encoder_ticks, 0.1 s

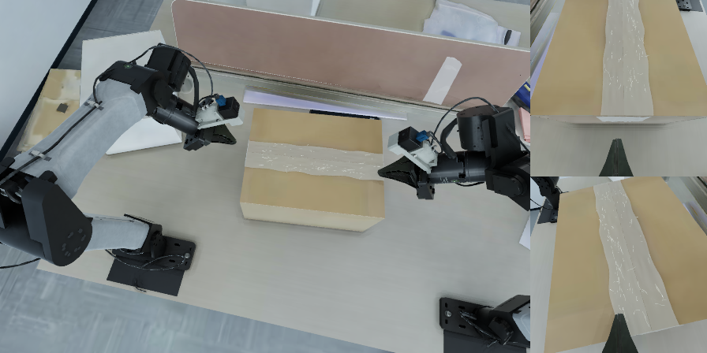R joints 37 86 65 -32 -38 -31, 240 -89 182, 1 78 -63, 99 -10 -10, 0. L joints -7 80 65 -63 47 72, 247 246 182, 5 -74 -67, -99 -10 4, 0. Camera -36 107 749, 35 8 -93, 21 -98 0
2469,3032,2793,1686,1619,1692,0,1969,2960,2783,1329,2580,2862,0

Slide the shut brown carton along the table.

2469,3032,2793,1686,1619,1692,0,1969,2946,2776,1325,2570,2870,0
